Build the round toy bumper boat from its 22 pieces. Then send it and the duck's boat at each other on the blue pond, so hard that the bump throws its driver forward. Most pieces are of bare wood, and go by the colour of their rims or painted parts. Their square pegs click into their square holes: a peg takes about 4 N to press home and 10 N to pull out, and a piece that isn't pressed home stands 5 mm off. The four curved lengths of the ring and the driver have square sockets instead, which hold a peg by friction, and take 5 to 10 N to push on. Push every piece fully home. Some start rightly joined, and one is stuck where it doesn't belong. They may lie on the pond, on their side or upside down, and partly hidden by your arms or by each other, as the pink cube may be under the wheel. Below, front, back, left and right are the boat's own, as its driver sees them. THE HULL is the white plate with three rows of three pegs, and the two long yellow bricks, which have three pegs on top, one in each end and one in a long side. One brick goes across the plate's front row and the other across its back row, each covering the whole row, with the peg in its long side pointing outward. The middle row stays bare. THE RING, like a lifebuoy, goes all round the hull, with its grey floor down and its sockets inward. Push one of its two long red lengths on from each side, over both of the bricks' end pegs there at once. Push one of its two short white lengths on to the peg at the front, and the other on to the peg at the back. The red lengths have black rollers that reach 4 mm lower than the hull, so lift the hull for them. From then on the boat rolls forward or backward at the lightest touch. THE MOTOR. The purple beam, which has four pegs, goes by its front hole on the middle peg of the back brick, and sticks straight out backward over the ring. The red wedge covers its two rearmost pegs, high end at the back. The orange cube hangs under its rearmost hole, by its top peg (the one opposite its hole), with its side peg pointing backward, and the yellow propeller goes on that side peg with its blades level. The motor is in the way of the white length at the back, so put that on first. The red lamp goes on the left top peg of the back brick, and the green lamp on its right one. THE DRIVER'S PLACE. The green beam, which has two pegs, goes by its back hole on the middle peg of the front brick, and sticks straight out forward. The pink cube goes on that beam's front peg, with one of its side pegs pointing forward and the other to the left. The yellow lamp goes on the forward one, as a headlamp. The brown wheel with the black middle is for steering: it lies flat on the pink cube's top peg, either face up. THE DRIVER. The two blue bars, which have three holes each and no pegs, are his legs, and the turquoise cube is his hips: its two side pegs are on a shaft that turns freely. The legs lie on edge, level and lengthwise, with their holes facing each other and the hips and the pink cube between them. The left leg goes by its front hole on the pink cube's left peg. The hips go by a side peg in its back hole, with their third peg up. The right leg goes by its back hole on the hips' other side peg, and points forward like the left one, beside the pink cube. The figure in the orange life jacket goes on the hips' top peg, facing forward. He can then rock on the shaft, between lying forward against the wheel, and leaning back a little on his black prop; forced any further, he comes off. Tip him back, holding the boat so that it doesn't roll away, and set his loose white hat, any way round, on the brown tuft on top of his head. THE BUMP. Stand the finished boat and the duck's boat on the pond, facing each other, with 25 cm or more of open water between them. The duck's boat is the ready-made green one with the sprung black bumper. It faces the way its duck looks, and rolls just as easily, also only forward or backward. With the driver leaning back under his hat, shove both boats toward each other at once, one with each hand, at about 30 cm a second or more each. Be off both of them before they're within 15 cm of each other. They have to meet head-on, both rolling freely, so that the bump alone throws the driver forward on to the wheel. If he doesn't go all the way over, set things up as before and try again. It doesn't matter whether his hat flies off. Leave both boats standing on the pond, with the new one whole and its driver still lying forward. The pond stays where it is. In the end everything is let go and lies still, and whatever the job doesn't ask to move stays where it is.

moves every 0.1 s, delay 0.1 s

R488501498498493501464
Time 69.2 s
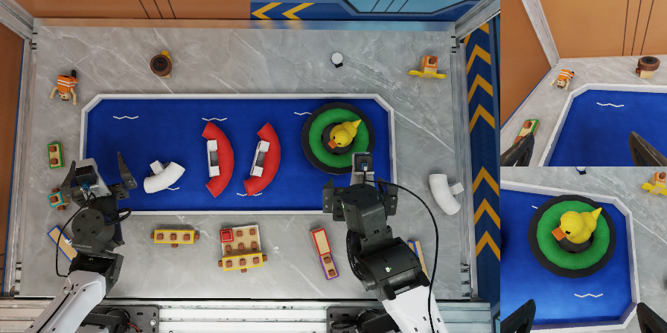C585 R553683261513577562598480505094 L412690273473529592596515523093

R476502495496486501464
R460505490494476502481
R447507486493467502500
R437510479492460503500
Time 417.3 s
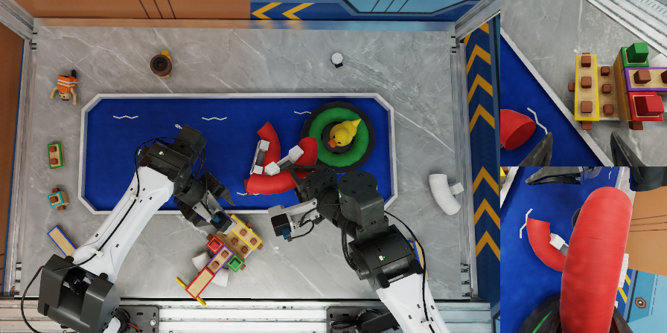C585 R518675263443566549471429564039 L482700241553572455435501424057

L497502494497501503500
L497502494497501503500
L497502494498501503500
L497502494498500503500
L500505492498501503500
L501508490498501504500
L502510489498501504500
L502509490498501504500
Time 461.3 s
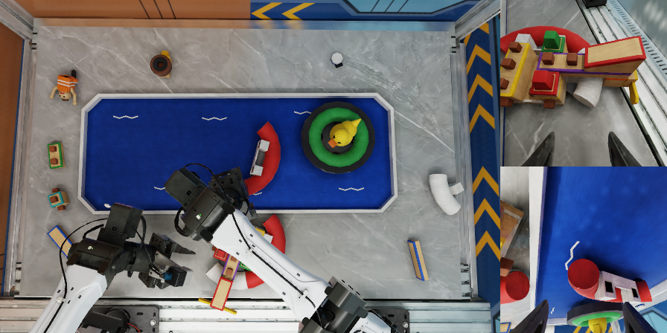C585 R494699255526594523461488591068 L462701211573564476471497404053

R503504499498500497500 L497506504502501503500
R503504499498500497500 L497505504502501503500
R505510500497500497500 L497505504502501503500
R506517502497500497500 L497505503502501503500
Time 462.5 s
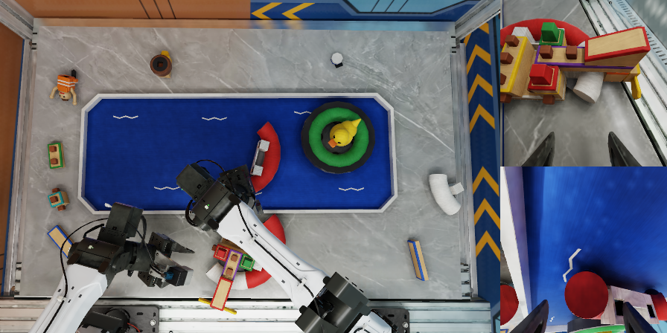C585 R498707257528594521462490592068 L461702212571566476470497405053

R502515503
R502513503 L500500502
R501508502 L500500502
R499504499 L500500502
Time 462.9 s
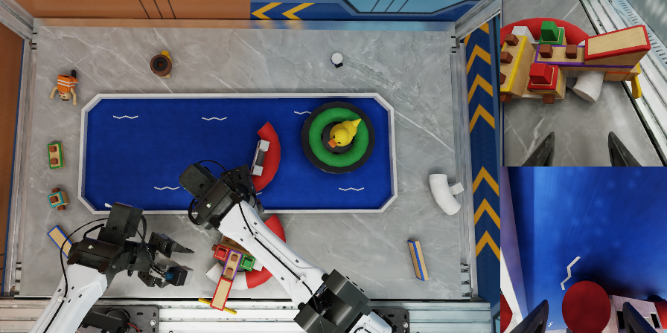C585 R499709258527594522462490592068 L461703212571567476470497405053

R499503499
R499503499
R499504499
R499504499
R499503499
R499503499
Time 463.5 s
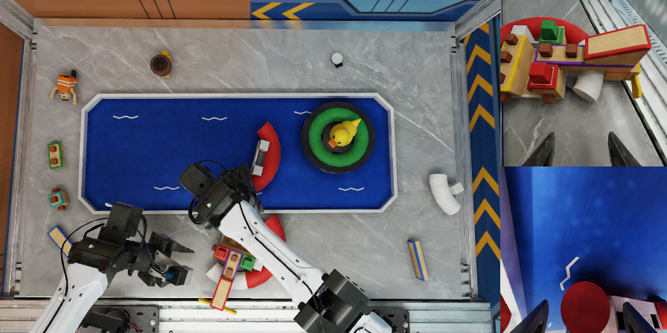C585 R499709258527594522462490592069 L461703212571567476470497405053

R499504499
R499503499
R499503499
R499504499
R499504499
R499504499
R499503499
R499504499
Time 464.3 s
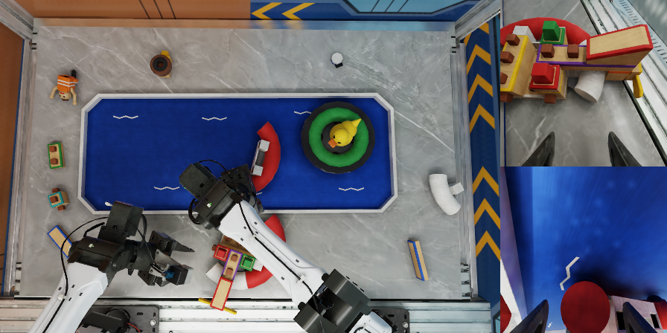C585 R499709258527594522462490592069 L461703212571567476470497405053

R500503498
R500503498
R500503498
R500503498
R500503498
R500503498
R501502499
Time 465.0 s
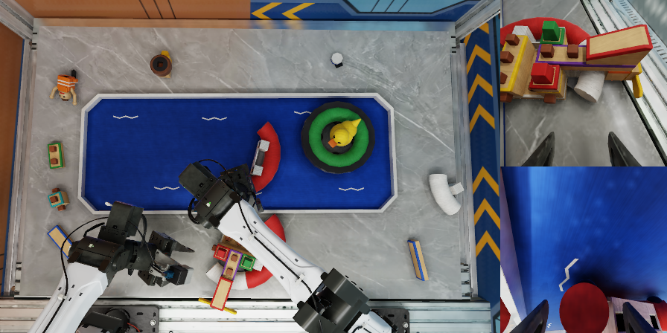C585 R498710258528594521462490592069 L461703212571567476470497405053

R501501499
hold
hold
hold
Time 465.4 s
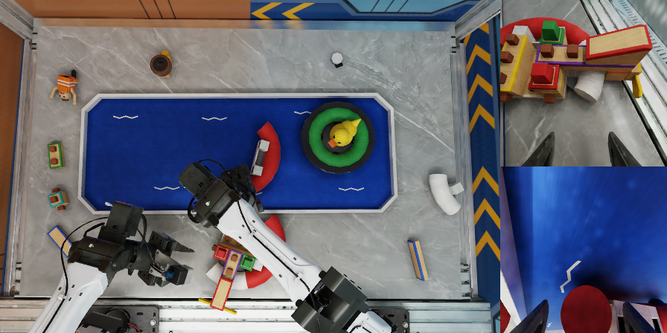C585 R499710258529594521461491592069 L461703212571567476470497405053

R500500500501500501460
R500500500501500501460
R500500500501500500460
R500500500501500500460
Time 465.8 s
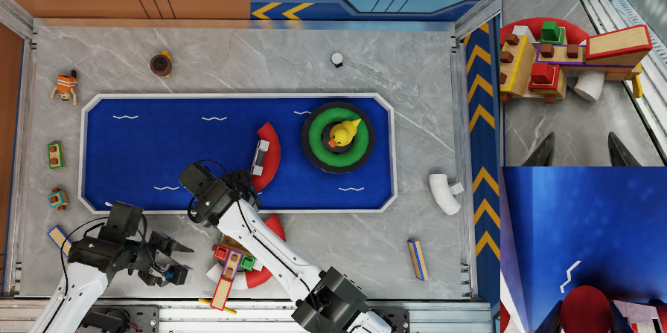C585 R499710258529594521461491592041 L461703212571567476470497405053

R500500500501500501460
R501499501501500501460
hold
hold
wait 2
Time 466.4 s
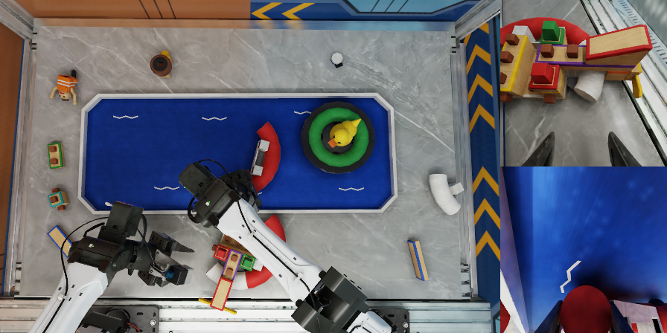C585 R499710258529593521461491592041 L461703212571567476470497405053

hold
hold
R499500498
hold
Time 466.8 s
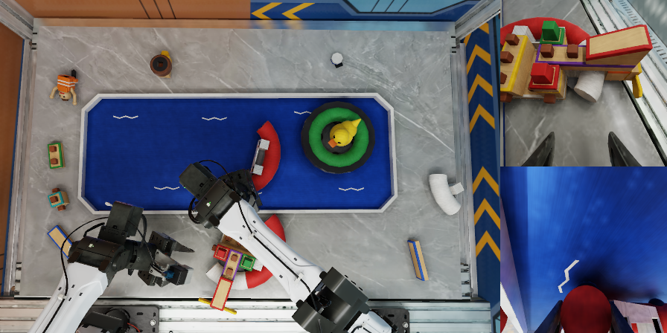C585 R499710258528593522461490592041 L461703212571567476470497405053

hold
R501488500499502501490 L502498507502497504505
R502476501499504502490 L504497514504494508505
R499464503498512509490 L508494526506485512500
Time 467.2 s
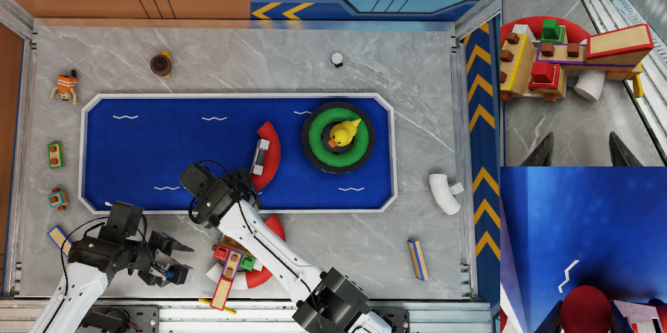C585 R499710257528594521461491592041 L462703213569569476471496404057

R496454507499519515490 L511491536508477515500
R495450509498530524490 L516486548510466513500
R495449507496537529490 L520482557511457510500
R493447505494542533490 L524478561511449501500
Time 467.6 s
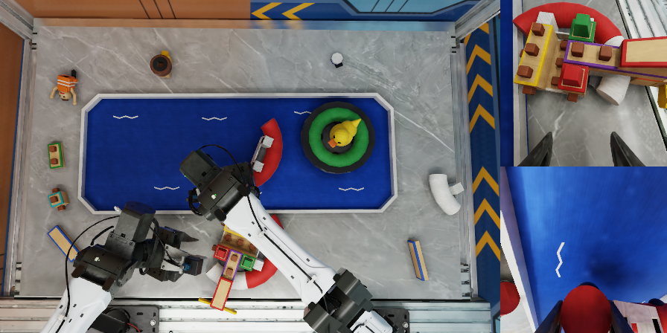C585 R497700261515598514484489598041 L466700221560580495492500400057

R488443505494544536490 L527474564512445493500
R484442506493544538490 L529467562511444481500
R482443508491544540490 L529462557511444472500
R482447508488543540490 L528457550509448464500
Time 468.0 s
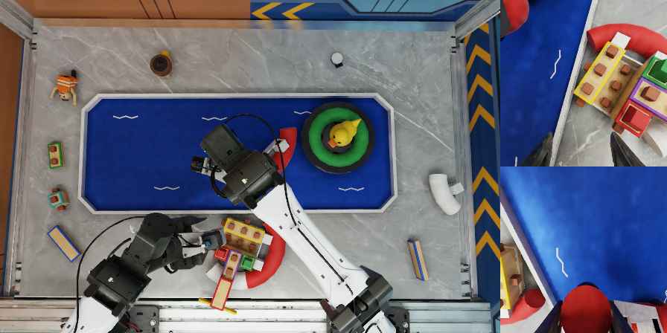C585 R495688263489599506529497596041 L475696233558576528538506408057

R483450509485543540490 L529449546509451457500
R483451511484541541490 L525447538508456452500
R483452511482539542490 L522447531507460449500
R485453513480537543490 L516451525506467452500
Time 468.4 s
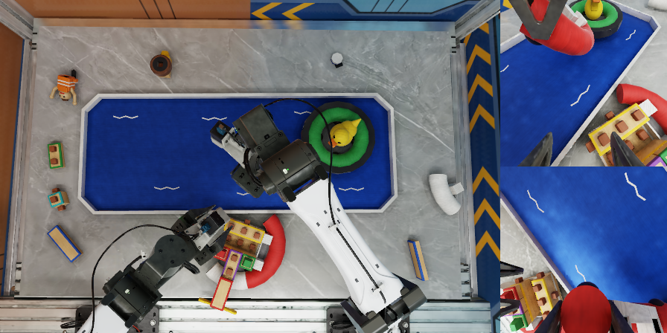C585 R494679265462593502559522577041 L483691240562559552568493427057

R485452515479535545490 L512453521505473456500
R489454514478531545490 L509457523506481465500
R492456513478527545490 L509460523507487473500
R494459509482520541490 L505469517507491482500
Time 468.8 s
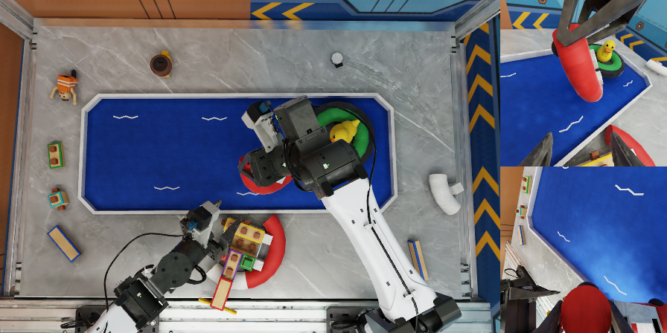C585 R495674268435576502569559541041 L489684244564539566577470444057

R495461506486515537490 L502474511507495488500
R494463505491509530490 L500474508507496490500
R494463504496505525490 L500476507507497491500
R492466505501502518490 L501477506507497492500
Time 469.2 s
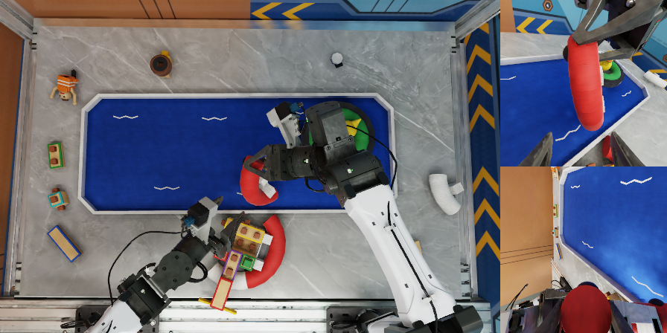C585 R497672268416555504555583512041 L489683246564536568577465446057

R491470504503499513490 L501477506507497492500
R492472504505499510490 L501478506507497492500
R493474503505498508490 L500478506507497492500
R494475503505498507490 L500479506506497493500
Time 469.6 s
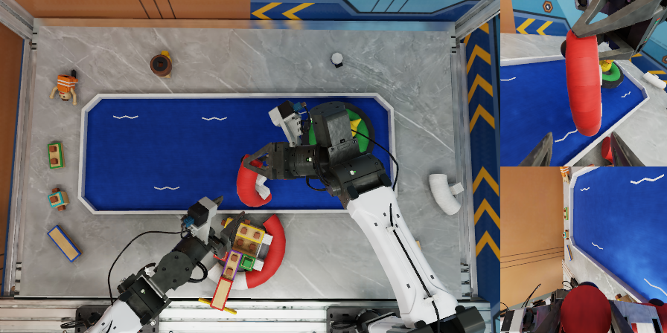C585 R496671269414551504551586510041 L490682246564535569577465446057

R494476503505498507490 L500480506506497493500
R494476503505498507490 L499480506506497493500
R494476503505499506490 L500480506506497493500
R495477503505499506490 L500480506506497493500
R495477503506499506490 L500480505506497493500
R495477504506499506490 L500480506506497493500
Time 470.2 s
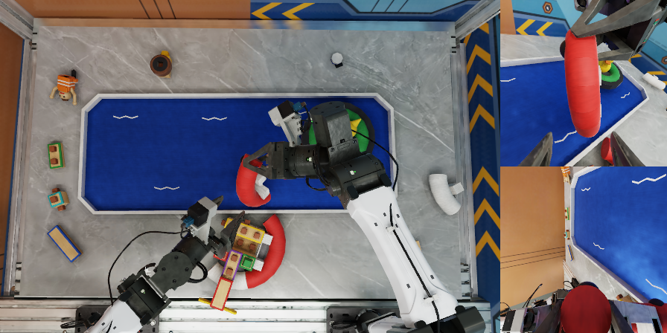C585 R496671268414550504550586509041 L490682246564534569577465446057

R495477503506499506490 L500480506506497493500
R496477503506499506490 L500480506506497493500
R496477503506499506490 L500480505506497493500
R496477503505499506490 L500480506506497493500
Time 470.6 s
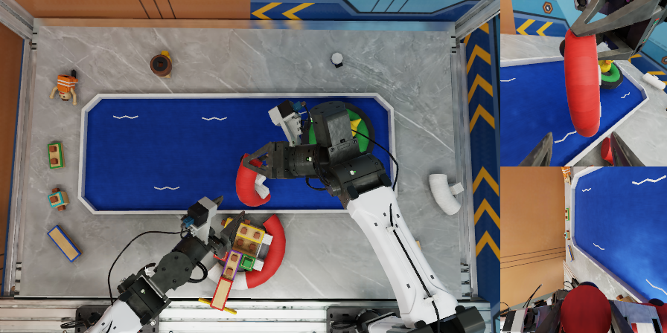C585 R496670269413550504550586510041 L489682247564534569577465446057

R495477503505498506490 L500481505506498494500
R495477503505498506490 L500482505505498494500
R495477503505498506490 L500483504505498494500
R495477503505498506490 L500483504505498494500
R495477503505498506490 L501483504505498494500
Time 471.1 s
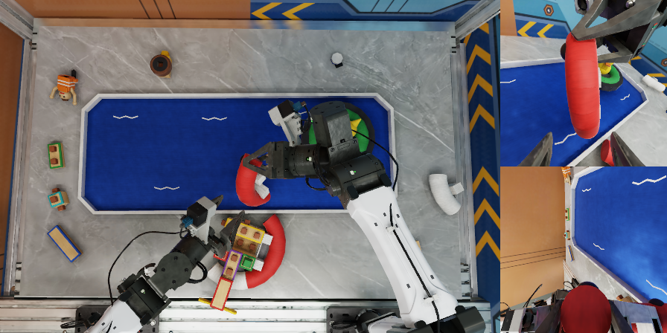C585 R496670269413550504550586510041 L489682247564533570577465447057

R495479503505499505490 L500483504505498494500
R497483502505499504490 L500483504505498495500
R498488501504500503490 L500483504505498495500
R499491501503500502490 L500483504505498495500
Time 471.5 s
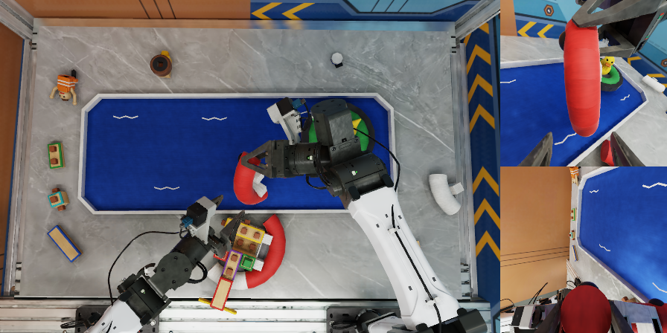C585 R495667269412547504547588512041 L489681247564533570577464447057

R499493501 L500483504505498495500
R500494501 L500483504505498495500
R500494501 L501484503505499495500
R500494501 L501486502504499495500
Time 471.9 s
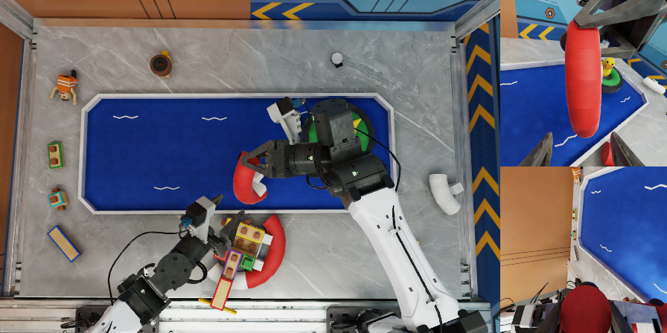C585 R495666269411546504546588513041 L489680248563531571577464447057

R499494501 L500490501503500497500
R499494501 L500494501
R499494501 L500495500
R500494501 L500496500
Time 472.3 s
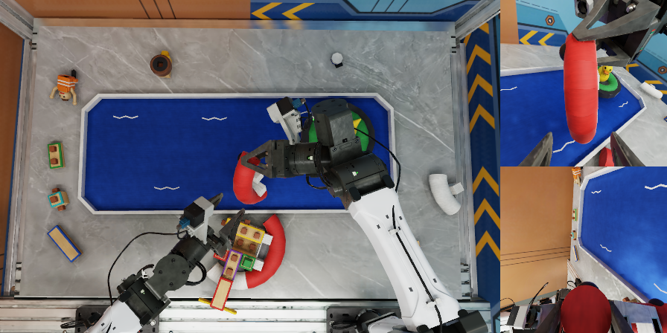C585 R495666269411546504546588513041 L490678248564528572576464447057

R500494501 L500496499
R500495501 L504498504501500497500
R499495501 L507500509500500495500
R499495501 L512505515500501495500
R499494501 L514508518499501497500
R500495501 L512505514500501497500
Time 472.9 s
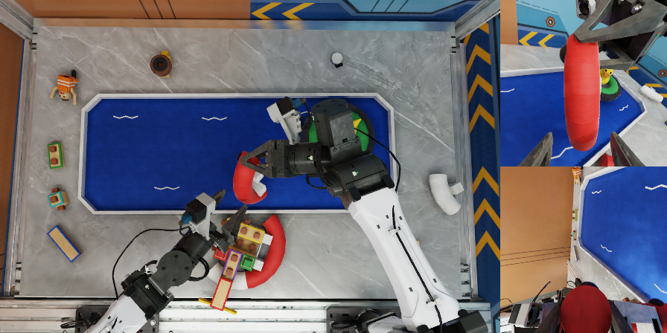C585 R495666269411546504546588513041 L492680252563528573577462448057

R500495501 L512500511501502497500
R500495501 L511499509501502498500
R500495501 L511501509
R500495501 L509503507
